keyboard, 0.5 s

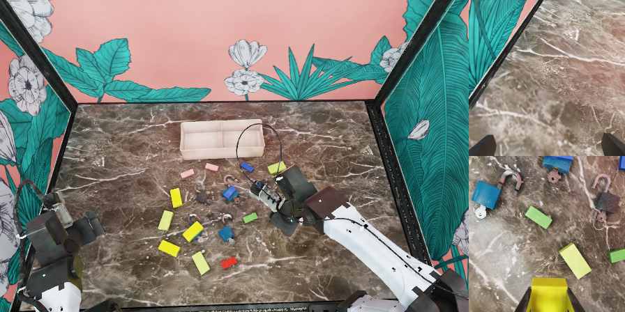R 119 802 268, -27 94 22, 56 -4 83, 28. L -416 782 244, -33 67 67, 90 0 43, 91. Camera 920, 0 87 49, 100 0 0

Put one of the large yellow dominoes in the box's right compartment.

R> a10 r24 w54 x12
